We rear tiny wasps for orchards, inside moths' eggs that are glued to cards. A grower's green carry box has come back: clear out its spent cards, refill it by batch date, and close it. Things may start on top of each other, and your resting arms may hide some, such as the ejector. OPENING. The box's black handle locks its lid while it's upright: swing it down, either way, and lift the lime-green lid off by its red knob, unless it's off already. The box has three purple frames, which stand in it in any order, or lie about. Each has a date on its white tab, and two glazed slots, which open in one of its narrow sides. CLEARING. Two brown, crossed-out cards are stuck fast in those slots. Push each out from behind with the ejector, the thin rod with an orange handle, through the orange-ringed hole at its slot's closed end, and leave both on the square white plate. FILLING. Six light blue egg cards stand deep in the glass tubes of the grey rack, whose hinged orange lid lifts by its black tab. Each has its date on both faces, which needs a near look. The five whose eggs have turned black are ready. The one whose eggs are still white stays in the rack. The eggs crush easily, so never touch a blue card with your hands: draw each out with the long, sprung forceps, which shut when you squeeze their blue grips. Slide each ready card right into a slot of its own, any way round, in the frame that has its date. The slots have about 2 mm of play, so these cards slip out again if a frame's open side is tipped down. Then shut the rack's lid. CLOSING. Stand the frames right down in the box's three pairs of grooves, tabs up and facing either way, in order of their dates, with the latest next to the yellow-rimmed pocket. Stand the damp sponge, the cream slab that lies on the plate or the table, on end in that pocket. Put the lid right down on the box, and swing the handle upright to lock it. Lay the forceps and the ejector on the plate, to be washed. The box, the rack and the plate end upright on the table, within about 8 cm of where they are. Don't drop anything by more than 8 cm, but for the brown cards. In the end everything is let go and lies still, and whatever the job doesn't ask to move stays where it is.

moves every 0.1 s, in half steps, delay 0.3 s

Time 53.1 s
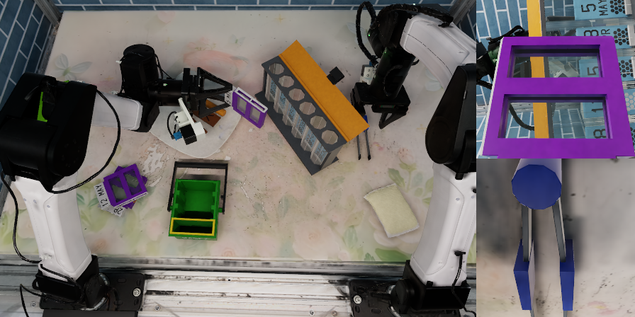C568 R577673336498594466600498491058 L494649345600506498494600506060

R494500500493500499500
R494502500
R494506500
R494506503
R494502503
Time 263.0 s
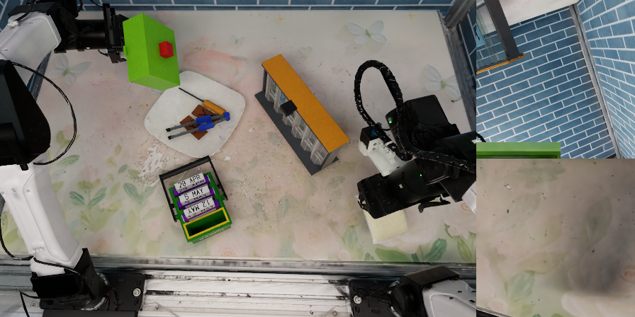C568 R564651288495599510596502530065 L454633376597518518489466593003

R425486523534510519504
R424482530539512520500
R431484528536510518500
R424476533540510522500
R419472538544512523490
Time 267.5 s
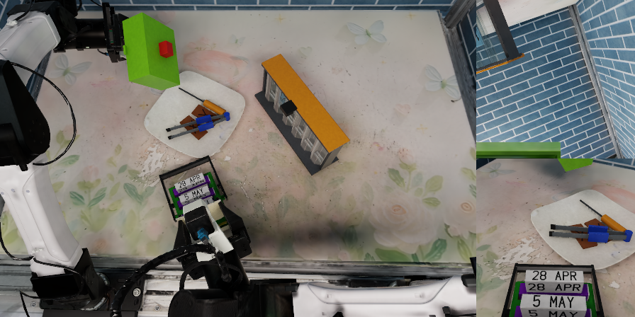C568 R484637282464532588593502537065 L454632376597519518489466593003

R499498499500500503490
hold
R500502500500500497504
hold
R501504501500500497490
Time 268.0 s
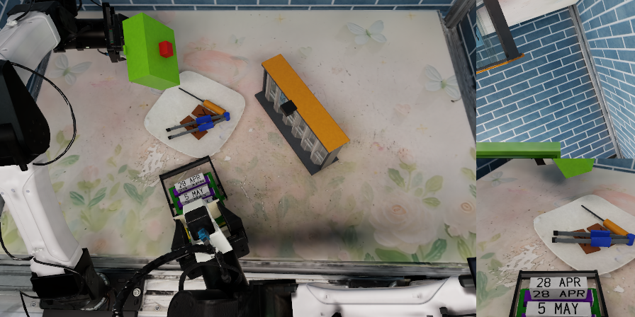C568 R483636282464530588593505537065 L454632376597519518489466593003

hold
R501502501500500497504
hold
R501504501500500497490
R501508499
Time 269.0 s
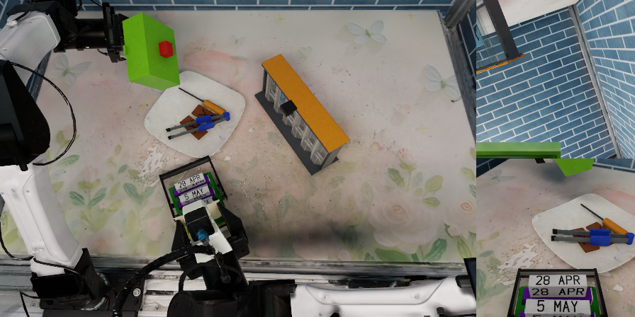C568 R484638282464531588593503537065 L454632376597519518489466593003

R497512497499500507500
R497510497499500507490
R497508497499500507490
R496512499499500507504
R497514497499500507500
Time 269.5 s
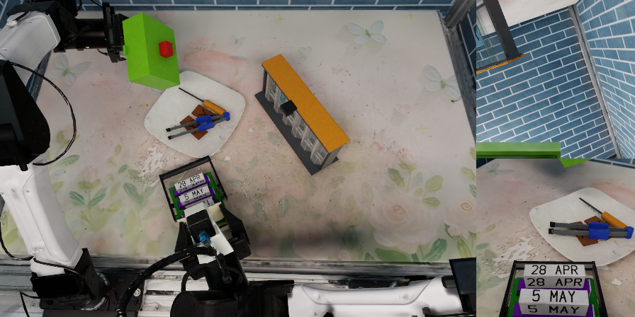C568 R484641282464531588593502537065 L454632376597519518489466593003

R497512497499500507490
R497512497499500507490
R494512497499500507504
R494512497499500507500
R496514499499500507490
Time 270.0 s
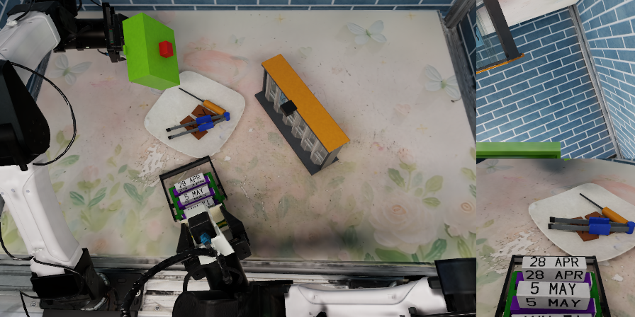C568 R484644282465532588593502537065 L454632376597519518489466593003

R497514497500500508490
R497512497500500508504
R496512499499500507500
R496510499499500507490
R496508499499500507490
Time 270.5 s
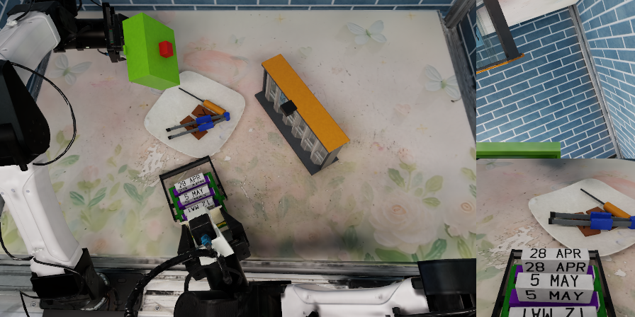C568 R484648282464532588593502537065 L454632376597519518489466593003

R496512499499500507504
R497514500499500507500
R499512499499500507490
R497512500499500507490
R496512499499500507504
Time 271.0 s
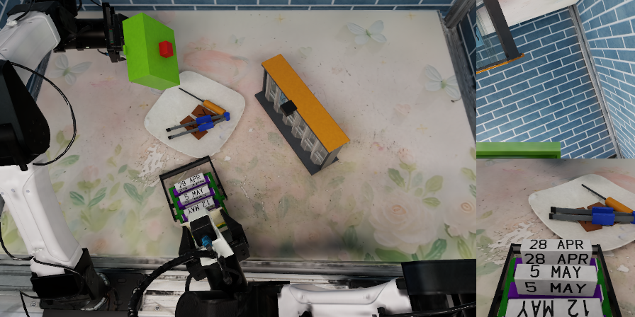C568 R484650282464532588593502537065 L454632376597519518489466593003

R496512499499500507500
R497514500499500507490
R497512500499500507490
R497512500499500507504
R497512500500500506500
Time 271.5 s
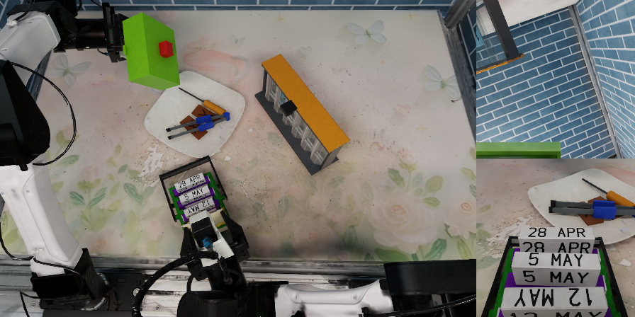C568 R484653282464532588593502537065 L454632376597519518489466593003

R499514501500500506490
R499514501
R499508501499500504504
hold
R499498501499500504490
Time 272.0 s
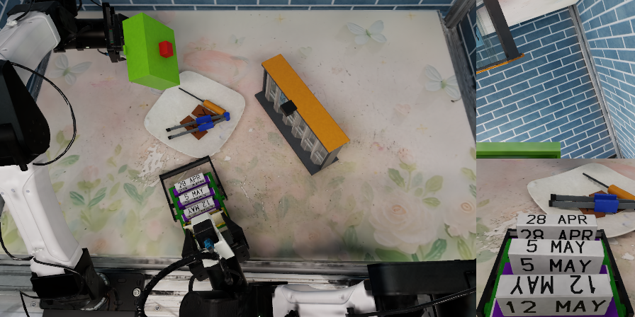C568 R484657281464531588593502537065 L454632376597519518489466593003

hold
R499498501499500504504
R497498500500500503528
R499500499500500503528
R499500499500500503518
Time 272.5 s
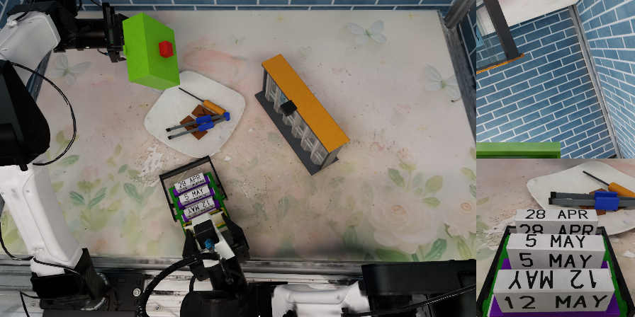C568 R484657281464531588593503537065 L454632376597519518489466593003

hold
hold
hold
hold
hold
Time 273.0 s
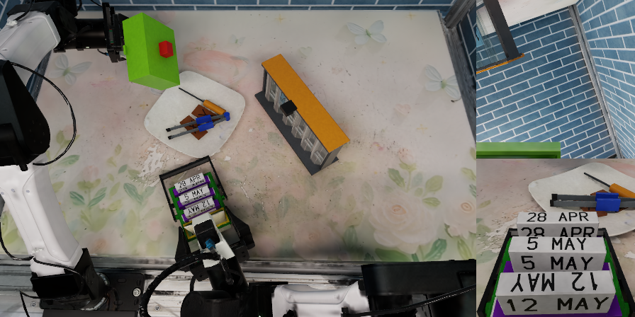C568 R484657281464531588593504537091 L454632376597519518489466593003

R504484501500500494500
R508468500500500489500
R503440500498498493500
R492408500497496503500
R475394517490490519500
R465400530485484527500
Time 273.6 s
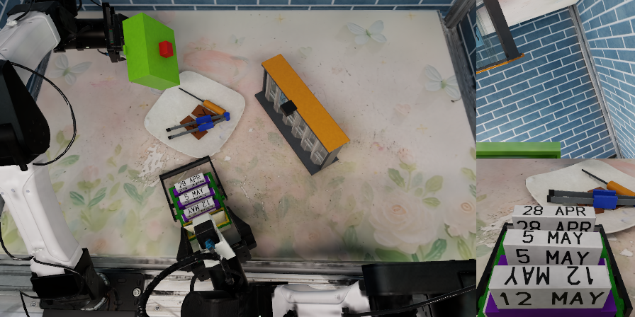C568 R486657282466533588593499537091 L454632376597519518489466593003

R467420552481482532496
R466428562480480536500
R463434553482478536500
R463432553482476539480
R463428556482476541480
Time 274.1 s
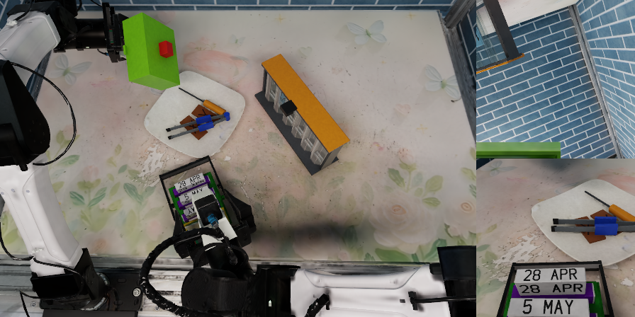C568 R484644290460535585591514538088 L454632376597519518489466593003

R466428553484478540489
R464422557485480544486
R462414560484480548487
R462412555487480548493
R464414560485482550500
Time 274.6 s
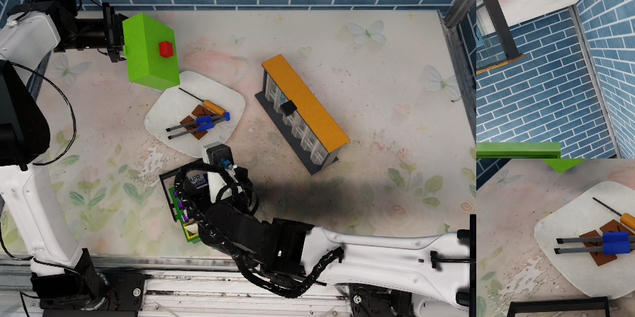C568 R483641304451539578587531539063 L454632376597519518489466593003

R462418560485480550500
R459420569484478551500
R461426576483478553500
R462436557485478547500
R463436556487478546500
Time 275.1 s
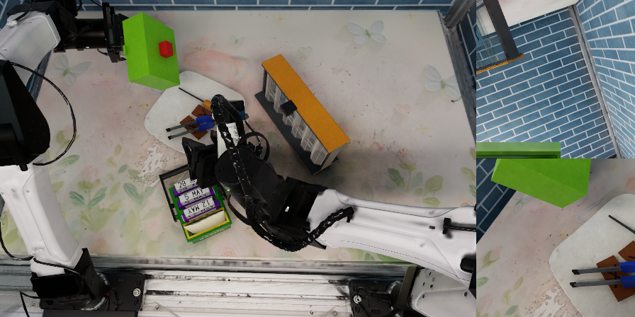C568 R482635319441535572576553537056 L454632376597519518489466593003

R463432562490480545500
R466430556492482543500
R473434557494484541500
R473438549497484538500
R473438543498484537500
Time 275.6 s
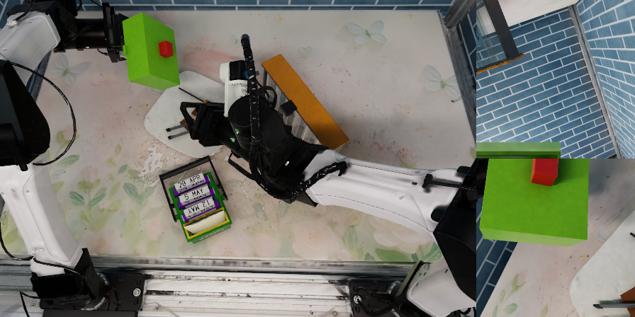C568 R480633334432532566563571531056 L454632376597519518489466593003

R477440539501486531500
R479440530503488525500
R479438527506490523500
R482440524508492521500
R483444523507492518500
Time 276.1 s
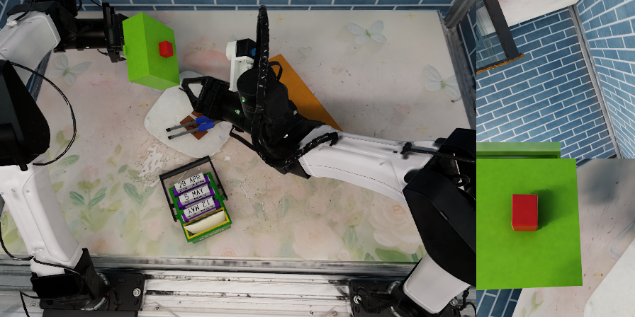C568 R479633343427528562553581526056 L454632376597519518489466593003

R485446522509492517500
R486446520509494517500
R486446520509494517500
R486446517510494515500
R486444514510492515500
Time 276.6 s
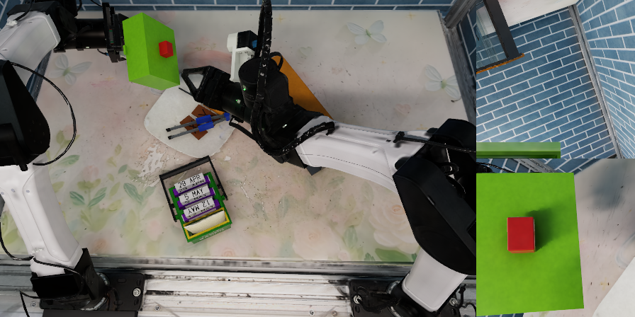C568 R479633347426526562549584524056 L454632376597519518489466593003

R486444509512492514500
R486444506512492514500
R485444505512494514500
R485444505510494513500
R489452503510494510500
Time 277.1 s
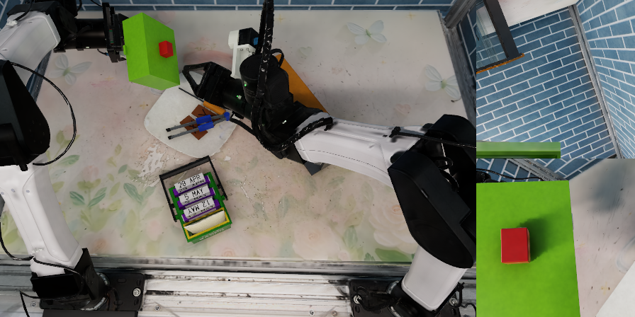C568 R479633349425525562548585523056 L454632376597519518489466593003

R493468502507496507500
R499486499
R501494499
hold
hold
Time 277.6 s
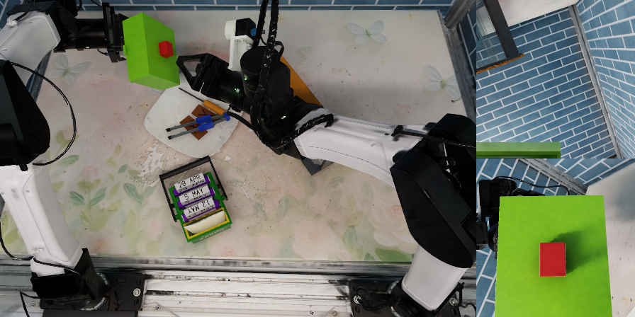C568 R476627350422518560542586529056 L454632376597519518489466593003

hold
R488502513
R474506527
R461510538497500500500
R458526538
R465536528493500496500
R472536520491500495500
